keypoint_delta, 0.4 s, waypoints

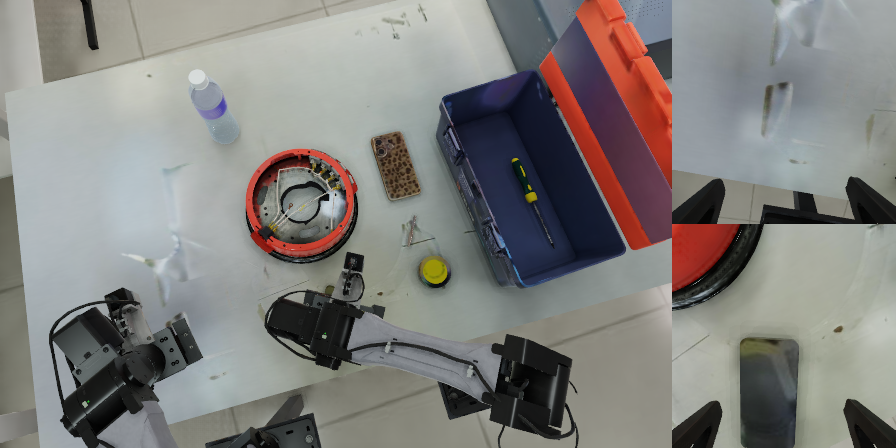R 15 871 63, 9 95 30, 97 -2 -23, 91. L -285 787 -8, -10 97 22, 89 -1 45, 89. Camera 949, 0 97 25, 100 0 0

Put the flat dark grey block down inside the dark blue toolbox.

R478516482498495516505498505 L500500500504500502496500498
